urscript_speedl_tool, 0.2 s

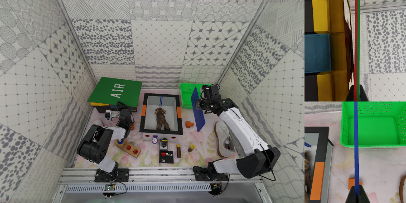R 322 626 496, 2 76 65, 100 1 -4, 5. L -219 686 541, -46 2 89, 7 -100 6, 5. Camera 886, 2 77 63, 100 -2 0

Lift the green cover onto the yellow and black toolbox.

speedl(in_tool([0.000, 0.000, 0.000, 0.00, 0.00, 0.00]), a=5) # right
rq_move(255) # right
speedl(in_tool([0.000, -0.023, 0.000, -0.01, 0.01, 0.00]), a=5) # left
rq_move(255) # left
